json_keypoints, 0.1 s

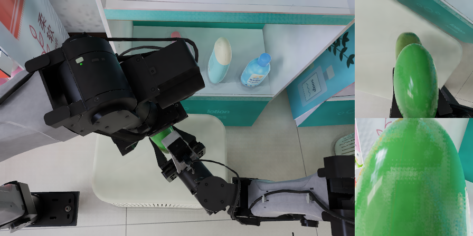R 151 9 134, 79 60 -12, 61 -79 10, 47. L 147 26 234, 14 -18 -97, 47 -85 23, 77. Camera 5 9 703, 31 -6 -95, -2 -100 5
{"right": {"points": [56.3, -62.9, 149.0, 131.2, 34.9, 131.3, 171.7, -17.6, 137.7]}, "left": {"points": [130.4, 47.5, 350.7, 169.8, -15.5, 244.7, 124.5, 67.2, 222.9]}}

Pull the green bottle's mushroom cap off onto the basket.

{"right": {"points": [56.3, -62.9, 149.0, 144.7, 17.4, 133.4, 158.2, -0.1, 135.6]}, "left": {"points": [133.0, 43.3, 349.3, 174.7, -19.3, 244.1, 129.6, 62.5, 221.5]}}
